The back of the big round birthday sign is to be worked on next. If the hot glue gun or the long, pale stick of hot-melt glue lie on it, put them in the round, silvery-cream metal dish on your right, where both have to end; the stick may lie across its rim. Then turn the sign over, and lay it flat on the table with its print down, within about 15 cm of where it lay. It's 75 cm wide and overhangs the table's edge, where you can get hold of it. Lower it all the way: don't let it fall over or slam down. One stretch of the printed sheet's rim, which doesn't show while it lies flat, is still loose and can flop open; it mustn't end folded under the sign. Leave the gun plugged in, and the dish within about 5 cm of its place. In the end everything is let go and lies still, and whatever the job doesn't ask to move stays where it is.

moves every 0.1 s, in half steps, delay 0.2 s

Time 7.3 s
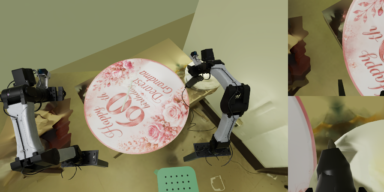C564 R591720417474584548587499549050 L385674341497588548600500507095

R563494520500432506490
R544518501496440508490
R507546478492456508490
R478558471493468510490
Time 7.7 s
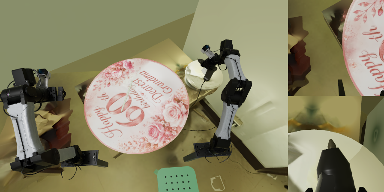C564 R609721426464583543574497568050 L385674341497588548600500507095

R462552470495480510490
R463532488504486508490
R470502506512490505490
R476500505510492503490
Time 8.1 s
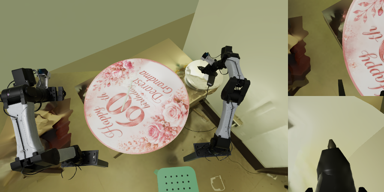C564 R609736422457584533566505575050 L385674341497588548600500507095

R480500501504494502490
R482498495
R482500495
R482500495
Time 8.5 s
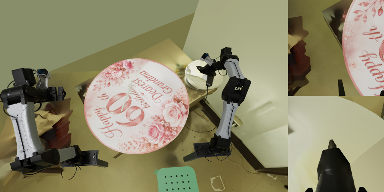C564 R608736423456582536565502576050 L385674341497588548600500507095

R482500495
R482500495
R484500493
R486500493
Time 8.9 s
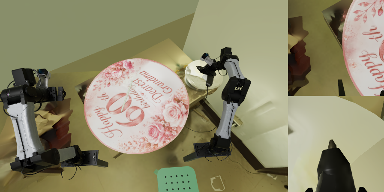C564 R608736423456582536565501576050 L385674341497588548600500507095

R488500493
R489500491
R493500490
R495500490
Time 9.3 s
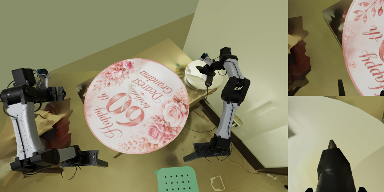C564 R606736423456582536564500577050 L385674341497588548600500507095

R496500492
R496498492
R496500492
R496500492
R496500492
R496500494
R498500494
R500500494
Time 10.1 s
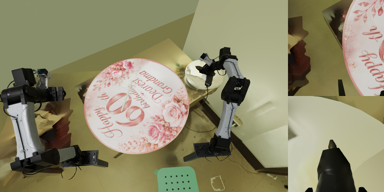C564 R606736423456582536564500577050 L385674341497588548600500507095

R502500496
R502498496
R502500496
R502500496
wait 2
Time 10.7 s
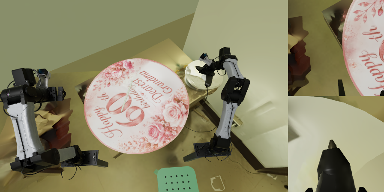C564 R605736423455582535563501577050 L385674341497588548600500507095

hold
R504498502
R504498502
R504498502502500500529 L524514501500504500500
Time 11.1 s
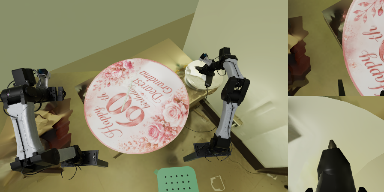C564 R605736422455582535563502577050 L385674341497588548600500507095

R504498502502500500529 L546528503500506500500
R504470502502500498522 L584550503502510502489
R507436510 L605558506508510502489
R492388496508494498500 L617566509510508503486
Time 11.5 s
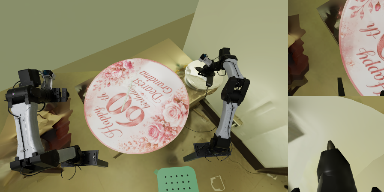C564 R605736421454583533563505577077 L393680341500589545600499501090

R477356485510486497500 L613568517514504503491
R443368443508470498492 L612572525516502501488
R413376411508454498492 L610574528518500499492
R391394384506444500490 L610574530520498497488
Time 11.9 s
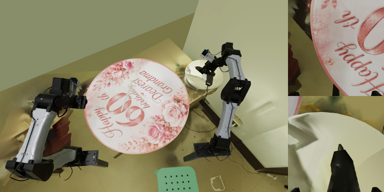C564 R601718416453584529558505581072 L418697339505590543599501485071

R385400383510438501494 L614574533522498495491
R385416383512436503491 L614582535522498493487
R387430382512436503493 L616588537522500493491
R385450381512436505491 L612586537521500491489
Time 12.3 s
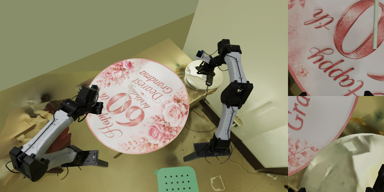C564 R582705396448585512532506595060 L437714339509589546597502477055

R383460381512434507494 L612580537521500489493
R385472385513436509491 L594562537521498489492
R387480390515438511494 L578546533519498489495
R407486413513448511494 L546516529517496491500
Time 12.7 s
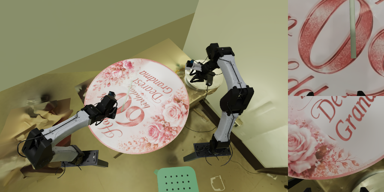C564 R565701376447584495503508600050 L452729341512587548596502472045

R424486434515458513500 L523500525514494493500
R454484475515474513500 L507494518510494495500
R476486497513488511500 L501496512506494498500
R487484515515494511500 L496500506504494500500
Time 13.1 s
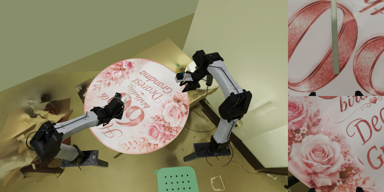C564 R553701361448583482479508597045 L458731344516583553596499472043

R489484517513496509500 L494502504502494502500
R489484517513496509500 L494502502
R489484517513496509500 L496502502
R491484517513498509500
